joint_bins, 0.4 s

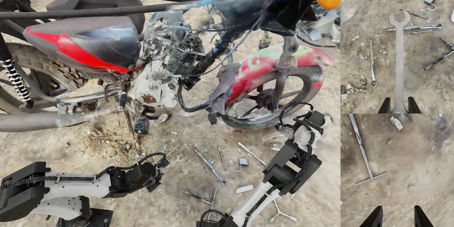R joints -40 124 106 -43 11 -83, 393 -646 302, 25 -46 -85, 59 -63 51, 35. L joints -63 75 31 2 -16 -6, 194 -5 270, 56 -51 -65, -74 -67 -12, 20. Camera -111 -57 1040, 64 4 -76, 10 -99 3

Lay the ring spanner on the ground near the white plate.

128 128 128 128 128 128 96 124 168 144 148 144 139 0
